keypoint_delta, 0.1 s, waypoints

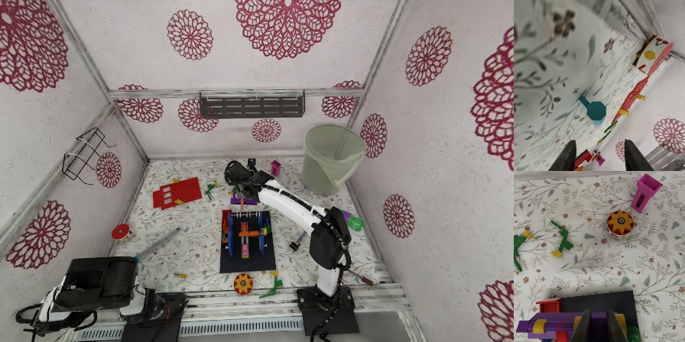R -18 676 489, 2 79 61, 100 0 -4, 14. L -506 807 203, -1 63 77, -46 -69 56, 40. Camera 884, 0 76 65, 100 0 0

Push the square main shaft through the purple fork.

R500499502513503497486503498 L500502504499497503503504498
